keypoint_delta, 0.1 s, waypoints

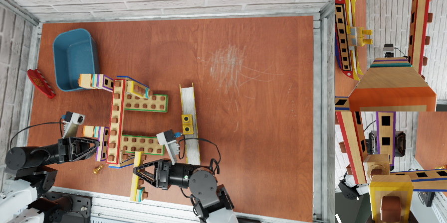R -160 502 -108, -100 3 7, 3 100 -6, 31. L -285 500 -42, 98 3 20, 1 -100 6, 31. Camera 696, -16 98 10, 99 17 0

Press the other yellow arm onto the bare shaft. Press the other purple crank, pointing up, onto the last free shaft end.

R498490501500523498498461505 L503490504498527498500466504
